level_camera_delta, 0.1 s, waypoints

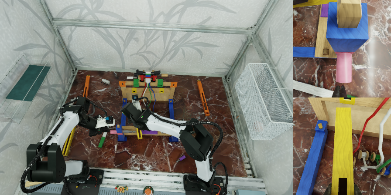R -55 859 492, -12 72 68, 99 2 16, 24. L -203 848 376, 61 79 2, 4 -1 -100, 0. Camera 967, 0 82 57, 100 0 0

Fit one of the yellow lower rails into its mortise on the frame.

R504493501502500499476 L501500500500500501500
